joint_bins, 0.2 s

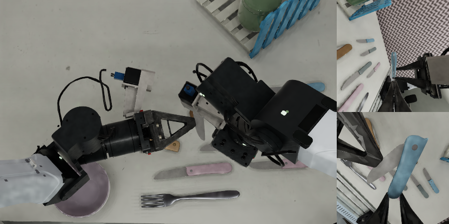R joints 47 80 67 -62 6 -12, 205 -101 144, 24 12 -96, 85 -50 15, 20. L joints -44 92 22 64 30 -72, 218 -28 149, 26 -96 -8, -22 -14 96, 1. Camera -2 -3 853, 32 1 -95, 1 -100 -1

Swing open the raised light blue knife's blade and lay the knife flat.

126 125 127 125 128 96 0 131 122 129 115 144 132 0
